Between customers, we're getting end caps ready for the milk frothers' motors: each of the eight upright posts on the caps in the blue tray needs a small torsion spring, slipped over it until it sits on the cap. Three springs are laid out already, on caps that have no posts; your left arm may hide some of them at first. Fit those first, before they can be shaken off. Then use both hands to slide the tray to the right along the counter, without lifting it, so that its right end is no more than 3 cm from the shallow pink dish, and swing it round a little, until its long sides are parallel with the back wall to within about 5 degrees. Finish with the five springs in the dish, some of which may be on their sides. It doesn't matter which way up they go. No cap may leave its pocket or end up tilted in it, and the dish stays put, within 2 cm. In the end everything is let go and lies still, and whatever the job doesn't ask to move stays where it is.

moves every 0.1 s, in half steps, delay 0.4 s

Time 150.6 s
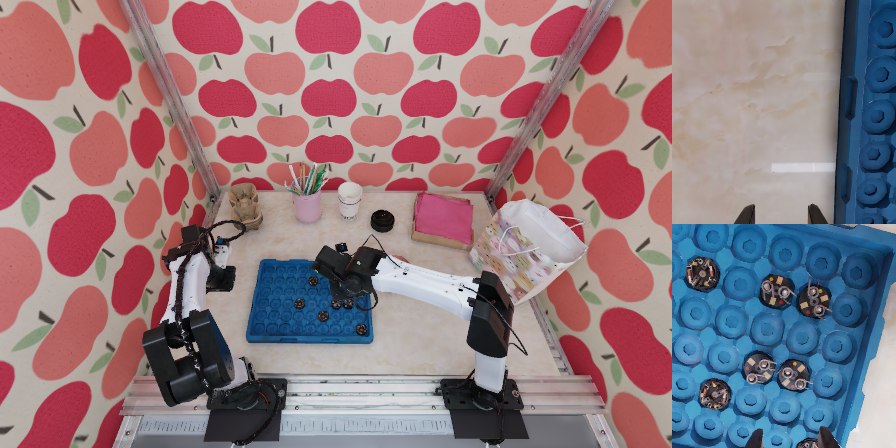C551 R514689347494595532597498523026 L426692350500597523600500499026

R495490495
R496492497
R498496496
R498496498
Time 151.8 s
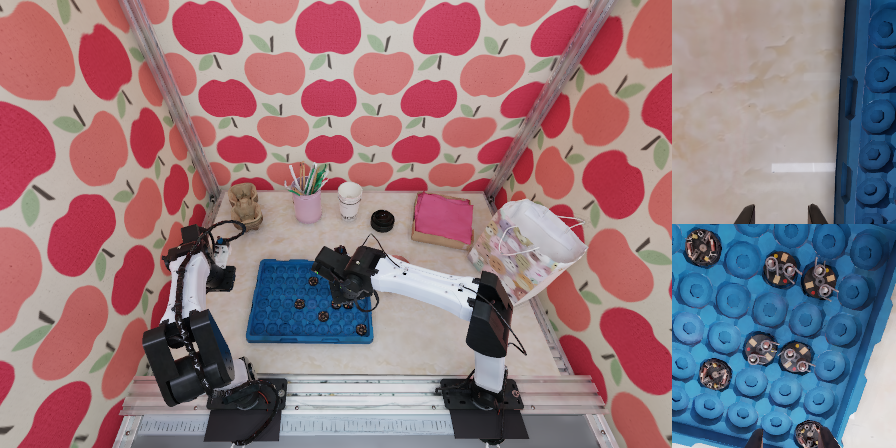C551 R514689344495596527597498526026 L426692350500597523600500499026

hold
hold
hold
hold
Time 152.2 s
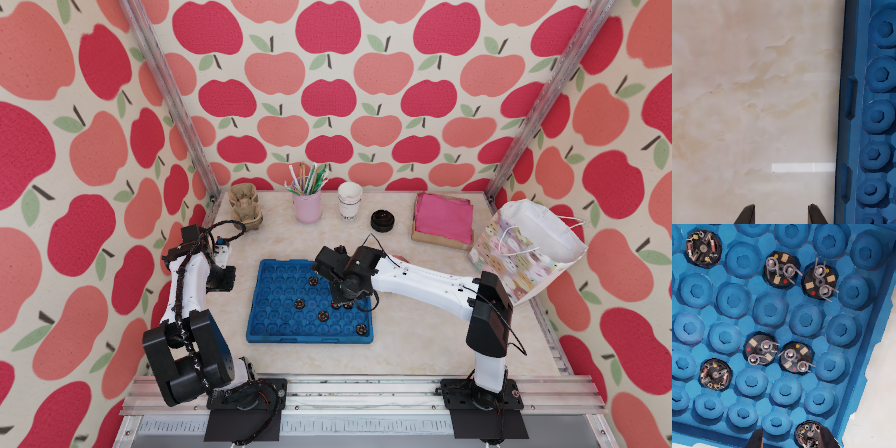C551 R514689344495596527597498526026 L426692350500597523600500499026

hold
hold
hold
hold
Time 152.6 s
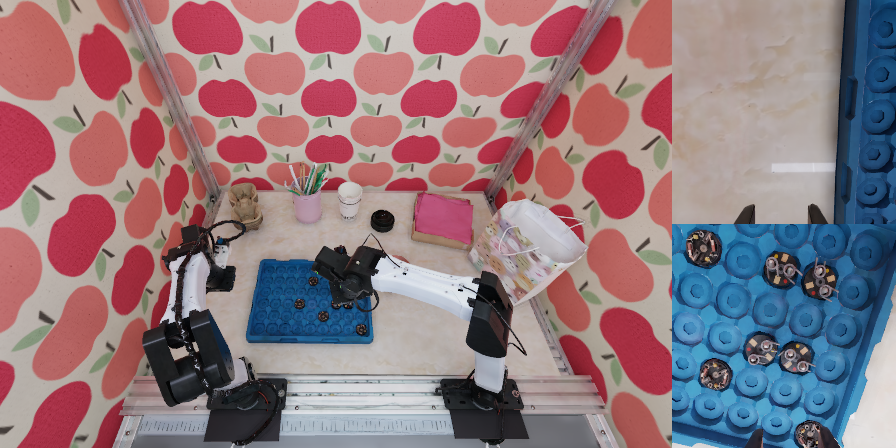C551 R514689344495596527597498526026 L426692350500597523600500499026

done
